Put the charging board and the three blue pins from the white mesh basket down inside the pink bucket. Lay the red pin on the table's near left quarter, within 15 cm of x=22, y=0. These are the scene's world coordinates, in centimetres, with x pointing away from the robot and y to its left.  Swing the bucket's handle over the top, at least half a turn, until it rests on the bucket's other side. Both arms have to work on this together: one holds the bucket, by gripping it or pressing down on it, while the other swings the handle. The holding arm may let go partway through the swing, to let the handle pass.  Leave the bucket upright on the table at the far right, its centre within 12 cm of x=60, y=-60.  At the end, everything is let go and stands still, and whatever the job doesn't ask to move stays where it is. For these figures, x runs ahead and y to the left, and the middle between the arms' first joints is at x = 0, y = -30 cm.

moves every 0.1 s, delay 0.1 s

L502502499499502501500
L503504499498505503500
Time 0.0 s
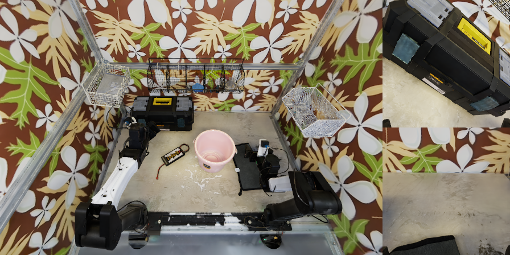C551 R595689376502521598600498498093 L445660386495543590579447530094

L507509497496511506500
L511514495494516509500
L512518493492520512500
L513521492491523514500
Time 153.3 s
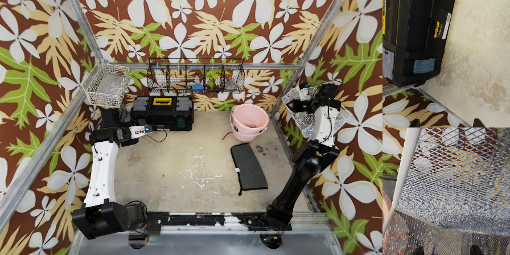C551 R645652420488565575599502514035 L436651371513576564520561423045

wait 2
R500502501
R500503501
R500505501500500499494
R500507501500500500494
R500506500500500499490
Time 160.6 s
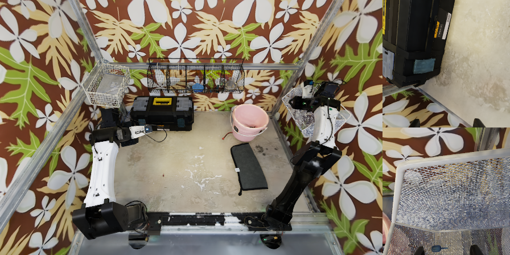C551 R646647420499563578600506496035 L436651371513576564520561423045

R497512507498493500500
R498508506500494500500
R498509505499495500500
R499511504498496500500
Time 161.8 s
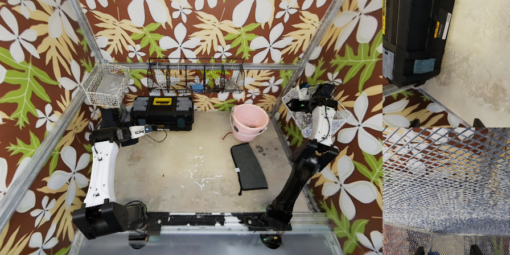C551 R646653421493566574600506503035 L436651371513576564520561423045

R499504504
R499504503
R499503502
R499503501
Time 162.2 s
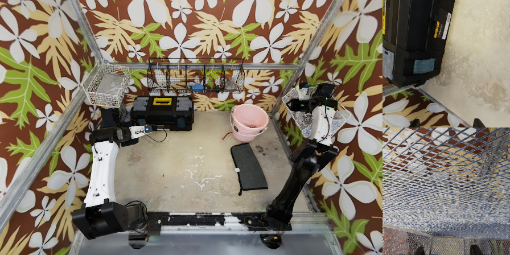C551 R646653422493566575600506504035 L436651371513576564520561423045

R499503501
R499503500
R499503500
R499503500
R499503500
R499503500
R499503500
R499503500
R499503500
R499503500
R500503499
R500503499
R500503499
R499502500
R499502500
R500502500
R500503499
R500503499
R500504500500501500492
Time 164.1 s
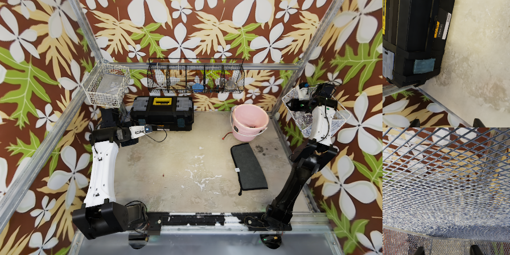C551 R646653422492566575600506505035 L436651371513576564520561423045

R500504499499501500492
R500505497499501500490
R500504495498501500494
R499505494497501501492
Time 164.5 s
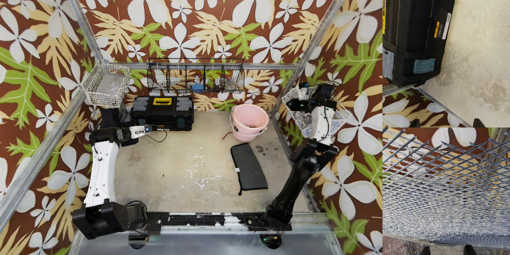C551 R647654424492564577600505506024 L436651371513576564520561423045

R499503493497501501495
R499504493496501501500
R498504493496501501500
R498504493496501501500
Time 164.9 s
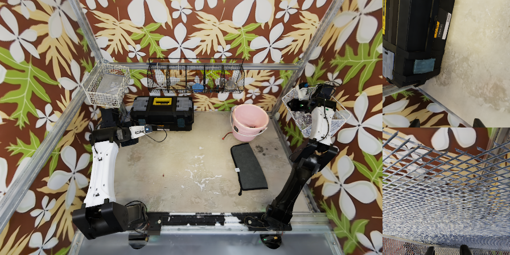C551 R647654424492563577600505506018 L436651371513576564520561423045

R499503494497501501500
R499503493497501501483
R499503494497501501483
R498503494497501501484
R498503495497501501484
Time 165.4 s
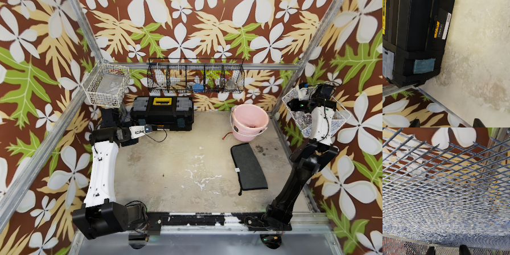C551 R647654424492564577600505506017 L436651371513576564520561423045

R499503495497501501484
R499503495497501501490
R499503495497501501490
R499503495497501501490
R499503495497501501490
R499503495497501501490
R499503495497501501490
R499503495497501501490
R499503495497501501490
R499503495497501501490
R499503495497501501490
R499500494
R499498494498501501490
R499491493500501501490
R499484493502501501490
R498474492504502501490
R498463493507504501490
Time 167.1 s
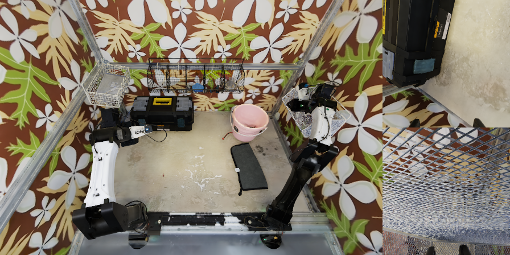C551 R646654423491565576600507506017 L436651371513576564520561423045

R496452494511506500490
R495441496514507498490
R488437499515507496490
R484435503517506493490
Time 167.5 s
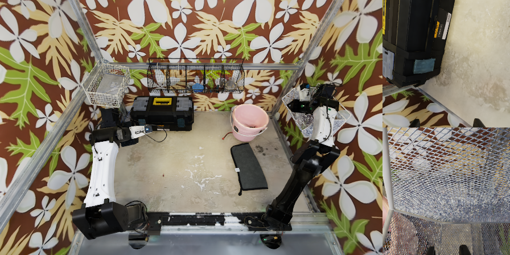C551 R644652418492567574599512500017 L436651371513576564520561423045

R472445506514504493490
R467453508513502492490
R462459510511501493490
R453466511509499494490
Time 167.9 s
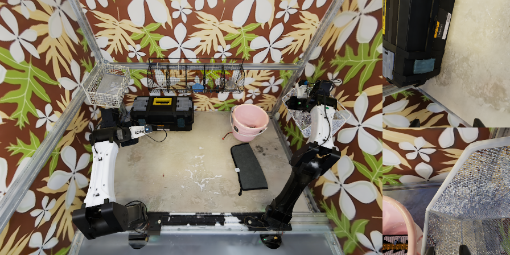C551 R638646417499566575600508494017 L436651371513576564520561423045

R443471511507496497490
R433477511505493499490
R426481510504491501490
R443480508504496499490
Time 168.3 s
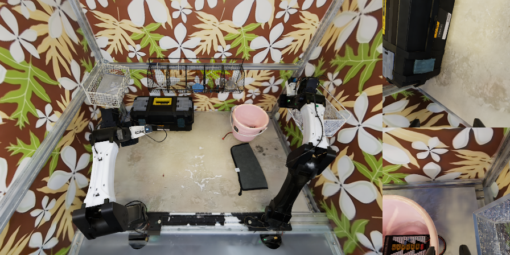C551 R622645419500569572600504497017 L436651371513576564520561423045

R463474507507501497490
R473469508508504496490
R474469511509504496490
R473471513510504496490
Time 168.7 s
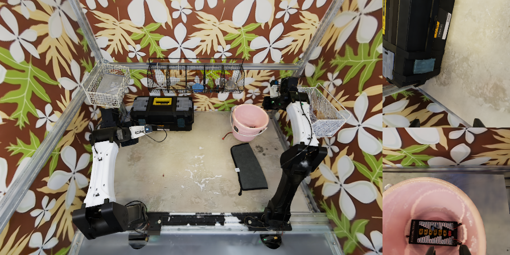C551 R606649417497576565600504501017 L436651371513576564520561423045

R477483516508503497490
R483494518506503497490
R490502520505504498490
R494506521505503498490
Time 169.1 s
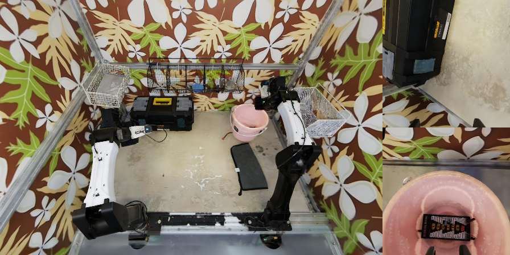C551 R596652417498579561600502502017 L436651371513576564520561423045

R498509521505503499490
R499515521504502499490
R501521523504502499490
R500522525504502499490
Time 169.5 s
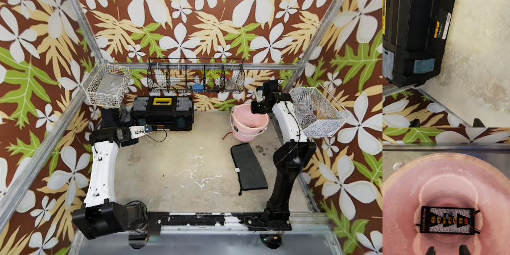C551 R595662416499585553600501500017 L436651371513576564520561423045

R500521527505502499490
R499519529506501499490
R499519529506501499490
R499519529506501499490
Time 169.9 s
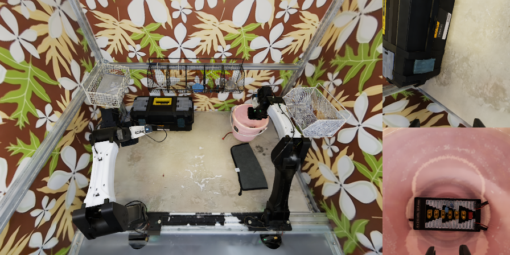C551 R595676416499590543600501500017 L436651371513576564520561423045

R499517529507501499490
R499516528507501499490
R500513527508501499490
R500511527509501499490
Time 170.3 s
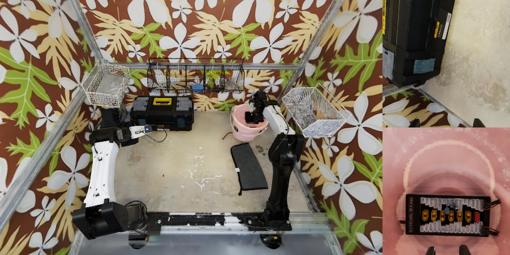C551 R594688417499593536600501499017 L436651371513576564520561423045

R500509526510501499490
R500507526511501499490
R500506526512501499490
R500504527512501499490
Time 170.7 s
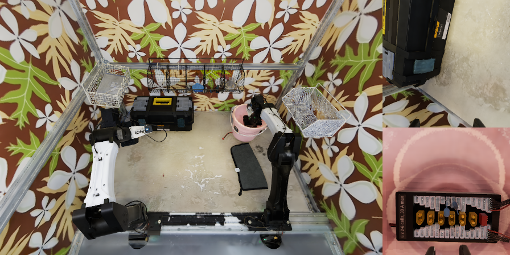C551 R594696416499595531600501499017 L436651371513576564520561423045

R500498528513501499490
R500495529513501499490
R500494528513501499490
R500496528513501499490
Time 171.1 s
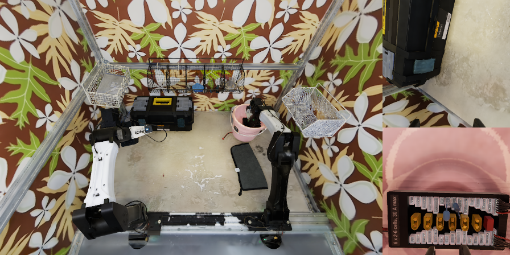C551 R594700416500595530600501499017 L436651371513576564520561423045

R500497527512501499490
R500494527512500499490
R500494527512500499490
R500494526512500499490
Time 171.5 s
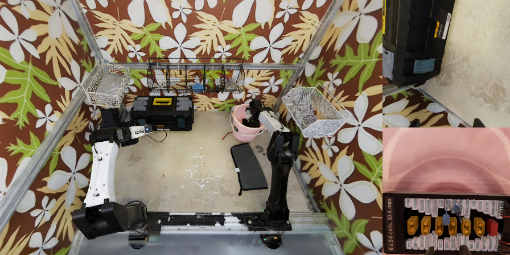C551 R594703416500595530600501499017 L436651371513576564520561423045

R500493526512500499490
R500492526512500499490
R500489527513500499490
R500488527513500499490
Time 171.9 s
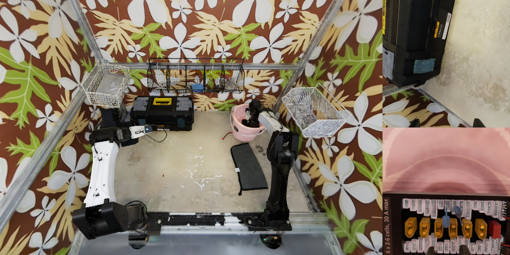C551 R594704416500596529600501499017 L436651371513576564520561423045

R500488527513501499490
R500486527513500499490
R500487525512500499490
R500489521510500500490
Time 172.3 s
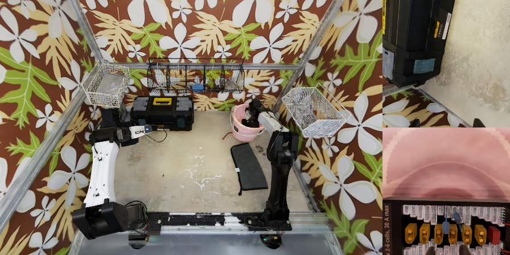C551 R594704418500595533600500499017 L436651371513576564520561423045

R500490517508500500490
R500492513506500500490
R500494509504500500490
R500495505
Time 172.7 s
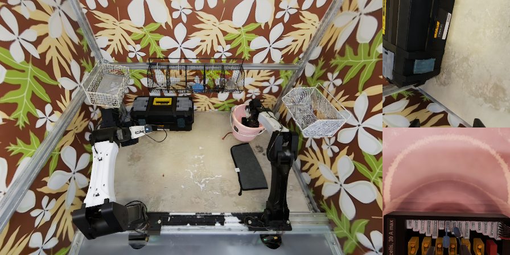C551 R594702421500592539600500499017 L436651371513576564520561423045

R500498502
hold
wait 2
R500500499499500500514
R500500499499500500506
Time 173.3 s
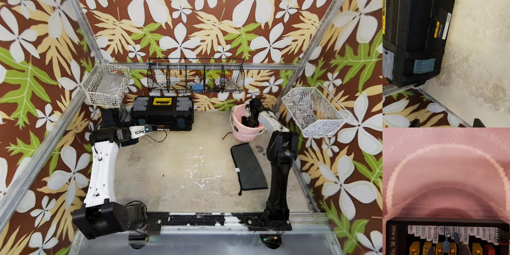C551 R594701423500591540600500499017 L436651371513576564520561423045

R500501498
R500502496
R500502496
R500502497
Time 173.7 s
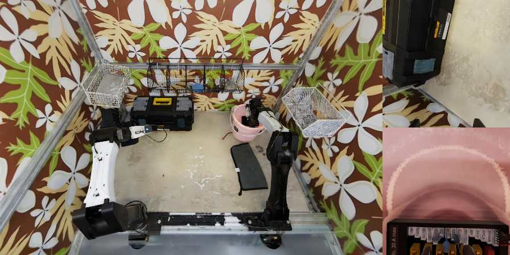C551 R595701423500591541600500499023 L436651371513576564520561423045

R500501497
R500498498
R500494499501500500500
R500484501
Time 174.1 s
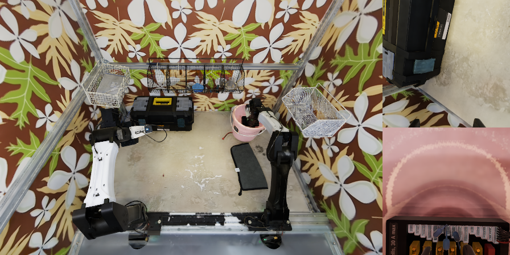C551 R594701422500592539600500499023 L436651371513576564520561423045

R500474502503500500500
R500463503505500500500
R500458502506500500500
R499453499506500500500
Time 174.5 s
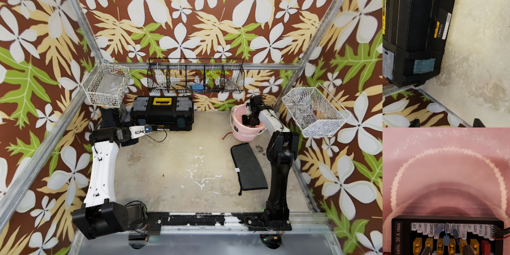C551 R595698423500592540600500499023 L436651371513576564520561423045

R498445498508500500500
R497438496509500500500
R497435493510501500500
R497434491511501500500
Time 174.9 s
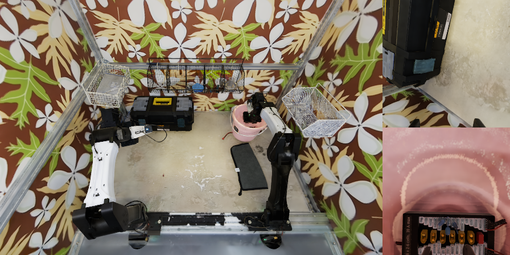C551 R594689422500591543600500499023 L436651371513576564520561423045

R497437488511501500500
R497438487511501500500
R497440487511501500500
R496442486510501500500
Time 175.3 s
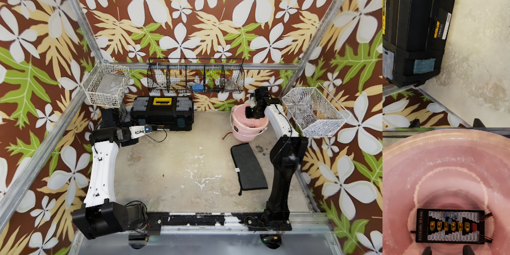C551 R593674420501587549600500499023 L436651371513576564520561423045

R496443486510501500500
R496441486511501501500
R497439485512501501500
R498444486511501501500
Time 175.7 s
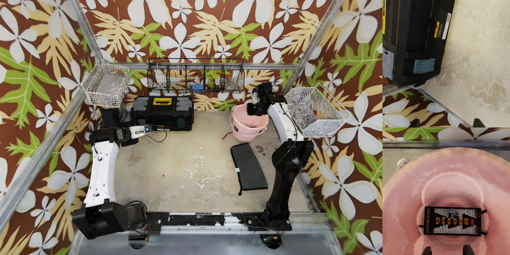C551 R591662417501584554600500499023 L436651371513576564520561423045

R498451488510501500500
R499464492507501500500
R500475494505501500500
R501480496505501500500
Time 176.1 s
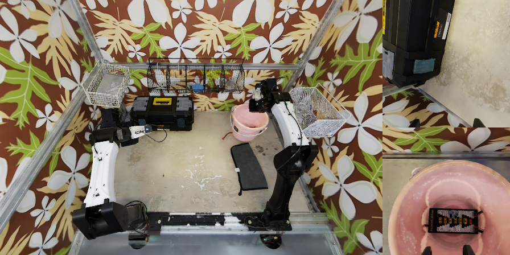C551 R590653414501581559600500499023 L436651371513576564520561423045

R502483497504501500500
R501483497504500500500
R501483497505500501500
R501484498505500501500
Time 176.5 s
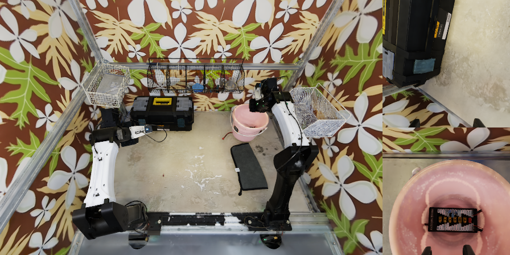C551 R590652414501581559600499499023 L436651371513576564520561423045

R501486499504500501500
R500492500
R500499502
R499501503
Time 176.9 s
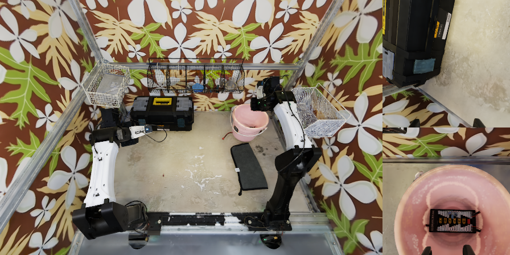C551 R590648413501579562600500499023 L436651371513576564520561423045

R499501503
R499502502
R500502502
R500502501
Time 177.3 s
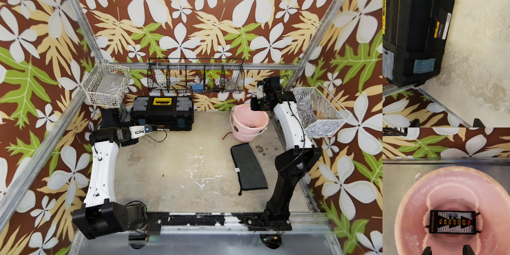C551 R590648413501578562600500499023 L436651371513576564520561423045

R500503501
R499503501
R499502501
R499503501
R500502501
R500502501
R500502501
R500502500
R500503500
R500503500
R500503500
R500503500
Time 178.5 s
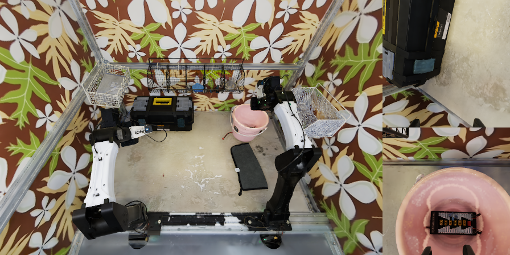C551 R590648413501578563600500499023 L436651371513576564520561423045

R500502500
hold
hold
hold
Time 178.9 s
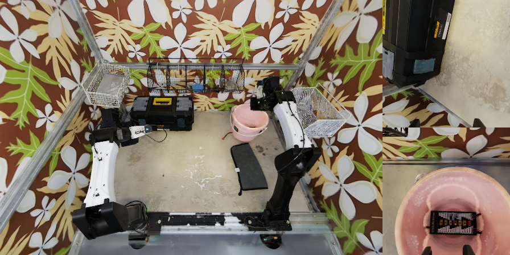C551 R590648413501578562600500499023 L436651371513576564520561423045

hold
hold
hold
hold
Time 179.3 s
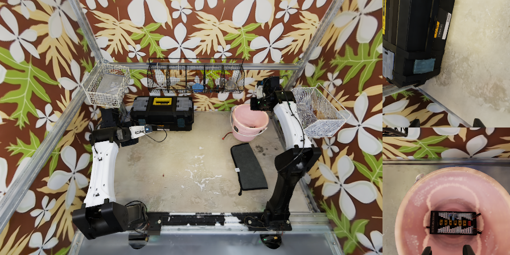C551 R590648413501578562600500499023 L436651371513576564520561423045

hold
hold
hold
hold
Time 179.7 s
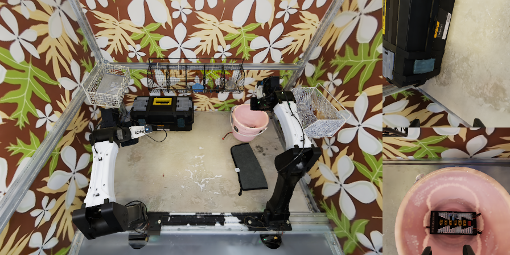C551 R590648413501578562600500499023 L436651371513576564520561423045

done
